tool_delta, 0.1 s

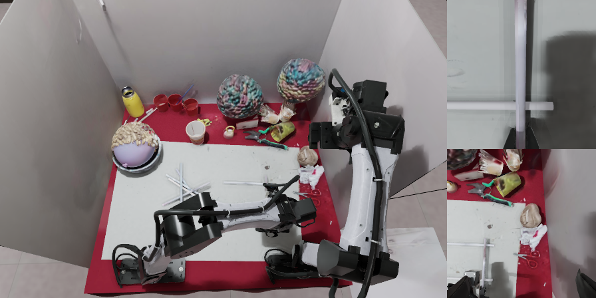R 273 624 385, 0 88 48, 100 0 0, 92. L 138 906 232, 0 98 20, 100 1 -4, 7. Camera 931, -1 87 49, 100 1 0

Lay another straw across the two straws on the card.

R500500500500500500500 L499501506500500500495
